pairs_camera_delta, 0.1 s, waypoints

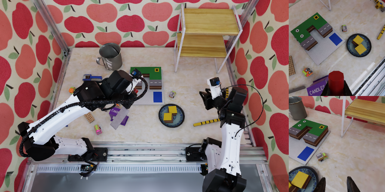R 296 -19 867, -36 -47 80, 91 -37 19, 32. L -48 -7 765, 45 -4 89, 73 59 -34, 18. Camera 968, -1 -48 -87

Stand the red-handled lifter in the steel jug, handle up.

R: position x=+0 y=+0 z=+0 rotation rx=+0.1 ry=+0.0 rz=-0.1 grip=+1 | L: position x=-9 y=-33 z=-69 rotation rx=+11.5 ry=+10.8 rz=-1.6 grip=-18
